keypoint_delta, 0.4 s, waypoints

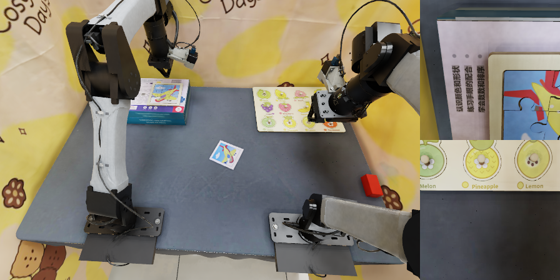R 285 400 327, 0 94 33, 100 0 1, 46. L -159 439 558, -1 100 3, -5 3 -100, 0. Camera 558, -1 84 54, 100 1 0

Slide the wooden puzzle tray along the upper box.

R500500500495500500504500500 L495513522500500497500500497
